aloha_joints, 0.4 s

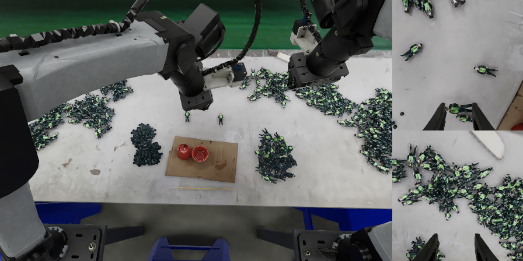R joints 12 106 81 -58 0 0, 361 -234 81, 12 3 -99, 20 -98 0, 45. L joints -41 121 92 -48 9 35, 332 -5 47, 8 -27 -96, -97 -23 -2, 33. Camera 58 -4 548, 36 3 -93, 2 -100 -2
[-0.707, 2.114, 1.613, -0.832, 0.152, 0.614, 0.36, 0.209, 1.854, 1.410, -1.008, -0.001, 0.002, 0.49]

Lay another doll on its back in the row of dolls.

[-0.702, 2.036, 1.463, -0.761, 0.219, 0.867, 0.29, 0.209, 1.854, 1.410, -1.008, -0.001, 0.002, 0.49]
